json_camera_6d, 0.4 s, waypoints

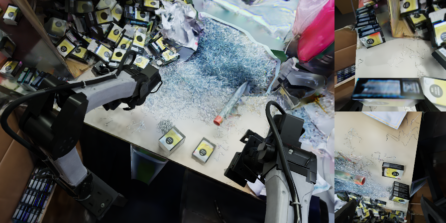R 194 126 658, -19 12 97, -52 83 -20, 91. L -217 -69 807, -70 -14 70, 58 -67 45, 67. Camera 800, 0 -41 -91
{"right": {"position": [0.194, 0.126, 0.658], "rotation": [0.836, 0.540, 0.093, -0.515, 0.833, -0.203], "gripper": 0.091}, "left": {"position": [-0.217, -0.069, 0.807], "rotation": [-0.412, -0.726, -0.550, 0.585, -0.674, 0.451], "gripper": 0.067}}

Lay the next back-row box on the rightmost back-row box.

{"right": {"position": [0.228, 0.139, 0.605], "rotation": [0.906, 0.414, 0.090, -0.402, 0.907, -0.127], "gripper": 0.092}, "left": {"position": [-0.150, -0.046, 0.779], "rotation": [-0.602, -0.722, -0.341, 0.607, -0.691, 0.392], "gripper": 0.064}}
